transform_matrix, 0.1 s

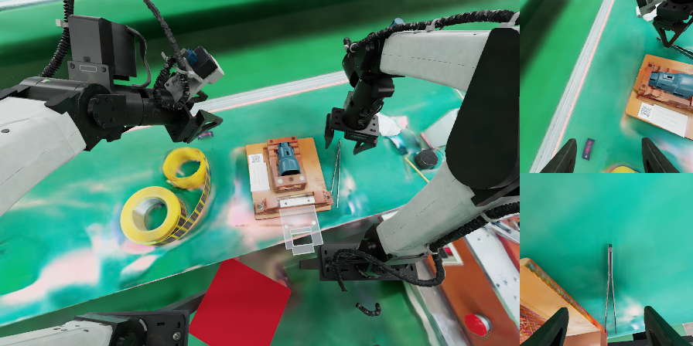R 262 -294 45, -18 9 -98, -49 -87 1, 66. L 353 -5 182, 27 -72 -64, -96 -26 -12, 57. Camera 51 -18 559, 36 -11 -93, -28 -96 1
right matrix: 0.852 -0.493 -0.179 0.262 -0.485 -0.870 0.089 -0.294 -0.199 0.011 -0.980 0.045; gripper: 0.066
left matrix: 0.083 -0.959 0.272 0.353 -0.649 -0.259 -0.715 -0.005 0.756 -0.117 -0.644 0.182; gripper: 0.057

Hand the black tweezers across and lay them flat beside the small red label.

right matrix: 0.861 -0.480 -0.168 0.267 -0.473 -0.877 0.079 -0.299 -0.185 0.011 -0.983 0.032; gripper: 0.067
left matrix: 0.082 -0.958 0.274 0.353 -0.650 -0.260 -0.715 -0.005 0.756 -0.119 -0.644 0.182; gripper: 0.058
